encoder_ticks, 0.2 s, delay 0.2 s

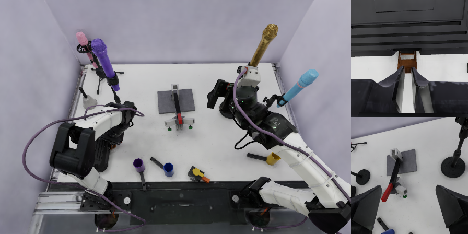R joints 37 61 69 -34 25 31, 289 -149 335, 91 16 -37, 4 -95 -31, 92. L joints -17 95 57 -64 -35 -109, 247 303 63, 1 60 -80, 100 -3 -1, 14. Camera -157 12 948, 51 1 -86, -1 -100 -1
2473,2741,2837,1663,2336,2404,92,1849,3126,2692,1325,1653,809,14

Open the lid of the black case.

2473,2741,2837,1663,2336,2404,92,1840,3135,2685,1304,1613,767,14
